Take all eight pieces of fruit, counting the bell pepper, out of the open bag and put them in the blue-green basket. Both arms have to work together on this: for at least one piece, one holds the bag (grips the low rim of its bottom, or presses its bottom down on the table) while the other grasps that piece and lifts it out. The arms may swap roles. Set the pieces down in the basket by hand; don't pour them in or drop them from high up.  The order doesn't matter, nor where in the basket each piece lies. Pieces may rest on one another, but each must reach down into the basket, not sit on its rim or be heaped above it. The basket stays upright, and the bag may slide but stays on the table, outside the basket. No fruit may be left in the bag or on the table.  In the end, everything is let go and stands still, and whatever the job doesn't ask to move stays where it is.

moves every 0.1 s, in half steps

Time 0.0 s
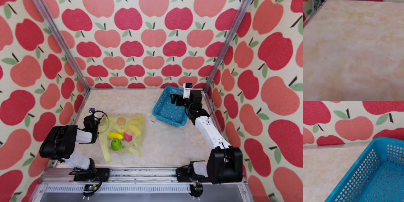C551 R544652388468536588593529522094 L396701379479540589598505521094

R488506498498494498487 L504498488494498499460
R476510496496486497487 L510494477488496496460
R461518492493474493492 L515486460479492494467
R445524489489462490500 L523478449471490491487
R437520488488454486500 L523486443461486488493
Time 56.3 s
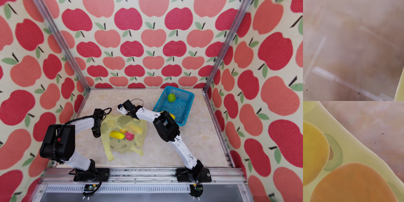C551 R442710374439578513557532576093 L409719351492598517588499547005

R485506506
R485506506
R485508506
R487506504
R491504503500500502495
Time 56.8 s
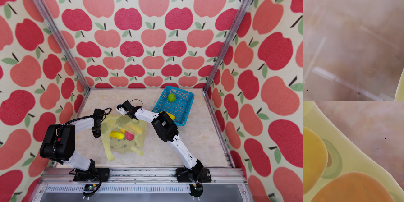C551 R440712374439578513557532576092 L409719351492598517588499547005

R494500501500500502495
R494498501502500502493
R496498501502500502493
R496498501500500502493
R496500501500500500493
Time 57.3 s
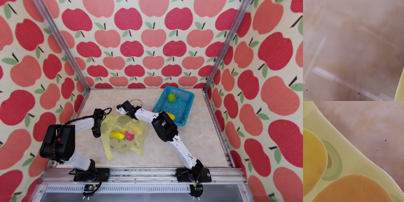C551 R440712375438578513557532576081 L409719351492598517588499547005

R498500500500500500493
R498500500500500500493
R498502498500500500493
R498502498500500500493
R498502498500500500493
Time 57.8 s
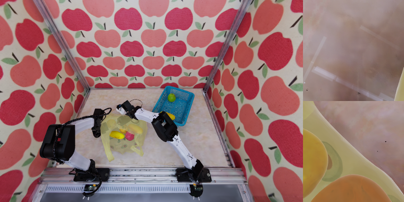C551 R439712375438577513557532576068 L409719351492598517588499547005

R498502498500500500493
R498502498500500500493
R498502498500500500493
R498500500500500500493
R500502500500500500493
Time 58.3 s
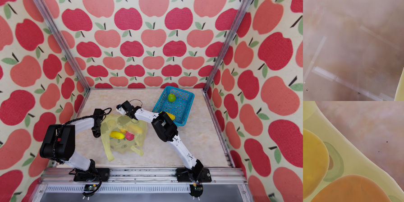C551 R439712375438577513557532576062 L409719351492598517588499547005

R502502500500500500495
R502502500500500500495
R504488501500500500506
R508476499
R512454498
R519430497
R523402498
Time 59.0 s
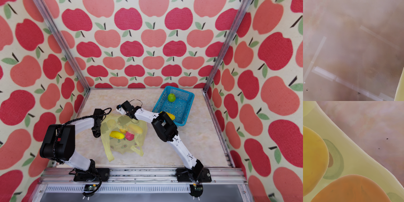C551 R440712374439579512557532576062 L409719351492598517588499547005

R527374498502504502500
R528352503505510505500
R534346505509516506500
R543352511510520504500
R551366512510524504500
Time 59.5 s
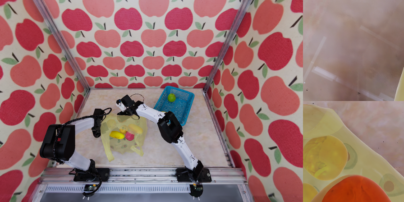C551 R443693373440578518561531573062 L409719351492598517588499547005

R564382517508528501500
R575394522508532499500
R589410525507534497500
R597426528507536497500
R603442529507536495500
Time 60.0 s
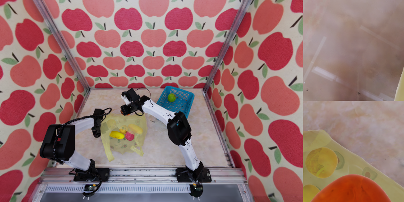C551 R455677377444576532573528563062 L409719351492598517588499547005

R604448531507538495500
R604454535509538495500
R605460537511540498500
R605468539511540498500
R604468543514542498500
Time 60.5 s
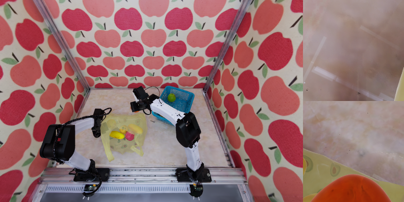C551 R471675383455578544585523547062 L409719351492598517588499547005

R600466547516542499500
R600466547518544499500
R598464546518544499500
R600466547519544497500
R602466547519544497500
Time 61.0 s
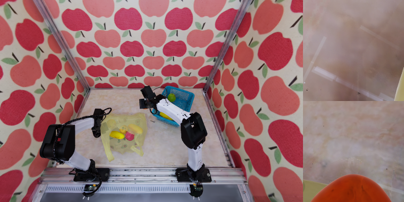C551 R490676391472577558596517524062 L409719351492598517588499547005

R604466547517546495500
R606468546517546495500
R606466544517546495500
R607470540517546493500
R609470540515546492500
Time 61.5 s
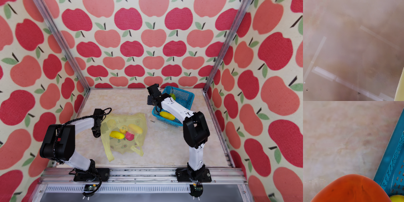C551 R505676398490575566599511502062 L409719351492598517588499547005

R609470538515544492500
R609472538514544490500
R609476540514544490500
R607478540512542490500
R605484541510542489500
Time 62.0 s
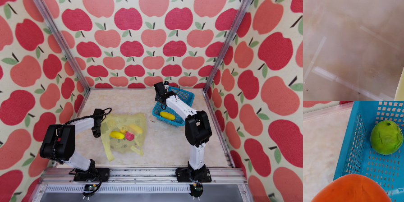C551 R523675405510571570597507479062 L409719351492598517588499547005

R604490543508540487500
R605496539506540487500
R606502535504538487500
R604508531504538487500
R602512531504536487500
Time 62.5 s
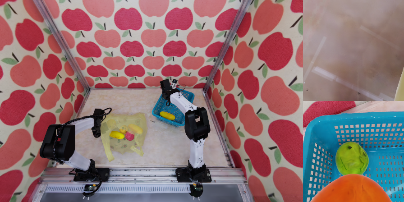C551 R540677413528568567591503459062 L409719351492598517588499547005

R598522530504534488500
R594526532504532488500
R588532531506530489500
R584534530508528489500
R574540528510524491500
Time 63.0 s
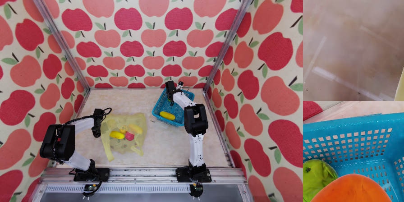C551 R556688418543568560582497443062 L409719351492598517588499547005

R571546526510520491500
R562554520507514493500
R555560511505510495500
R542546505503506494500
R534538504501504494500
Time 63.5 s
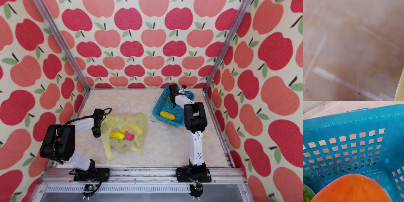C551 R563698421547566558579498438062 L409719351492598517588499547005

R529530507503504494500
R528530505501502494500
R531534499499502494500
R529532497497502495500
R527526498
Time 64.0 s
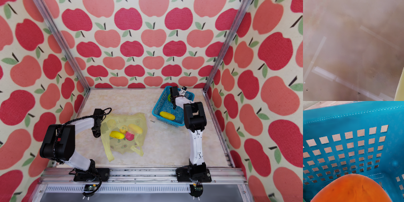C551 R565703423548565559578499438062 L409719351492598517588499547005

R523522498
R521524497
R521526495
R521526493
R520522491497502495518
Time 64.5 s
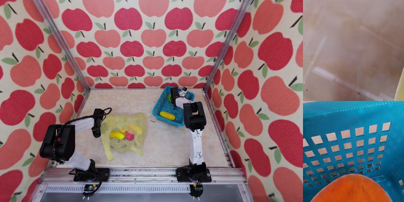C551 R567706424548564560578499438065 L409719351492598517588499547005

R517516493497502495518
R517512493497502495511
R517512493
R518512491496502497500
R518512491494502497500
R516512490494502497500
R516512488494502497500
R518512489494502497500
R516512488494502497500
R516512490494502497500
R516512488494502497500
R516512490494502497500
R518512491494502497500
R516512490494502497500
R516512488494502497500
R516512490494502497500
R516512488494502497500
R516512490494502497500
R518512491494502497500
R516512488494502497500
R516512488494502497500
R516512488494502497500
R516512490494502497500
R516512490494502497500
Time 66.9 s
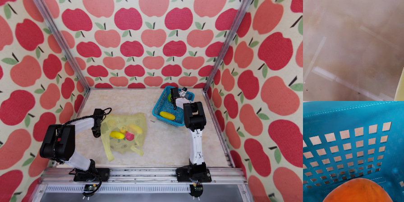C551 R567706424548564560578500438079 L409719351492598517588499547005

R516512490494502497500
R514512490494502497500
R514512490494502497500
R512510490
R510510491
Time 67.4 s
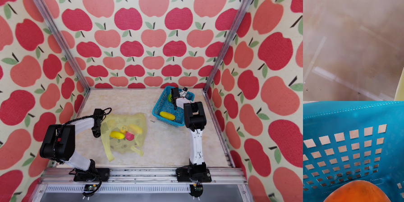C551 R568707424549564560578499437079 L409719351492598517588499547005

R508510491
R508510491
R506498489
R503486484
R499464480
R495440479
R490410476
R485380477
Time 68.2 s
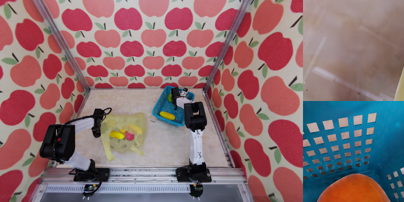C551 R568706420549567556578494438079 L409719351492598517588499547005

R477362478508500499500
R471358477508498501500
R466368470506496503500
R464380462503496507500
R455394454501494508515
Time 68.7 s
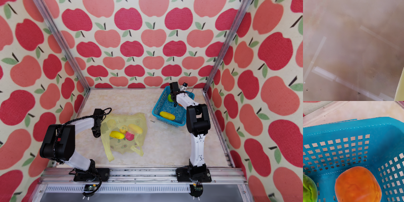C551 R562688416547567557580495440082 L409719351492598517588499547005

R446402449498492510515
R436414443496490512508
R433422440496490513500
R431432438495490515500
R431440436495490515500
